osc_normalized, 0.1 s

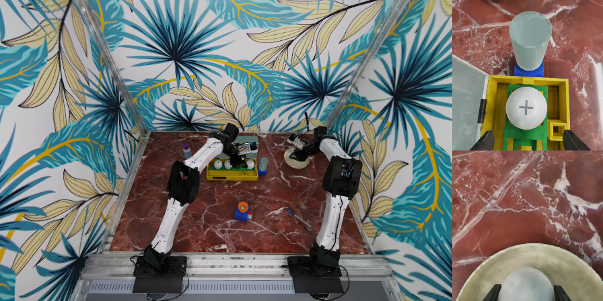R 539 -331 44, 37 44 -82, 77 -64 0, 44. L 445 -50 107, 4 -64 -77, -100 -6 0, 58. Camera -106 55 889, 62 -1 -78, 0 -100 1

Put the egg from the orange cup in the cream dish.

[0.003, -0.001, 0.001, 0.000, 0.000, 0.000, 0.13, 0.000, 0.000, 0.000, 0.000, 0.000, 0.000, -0.26]
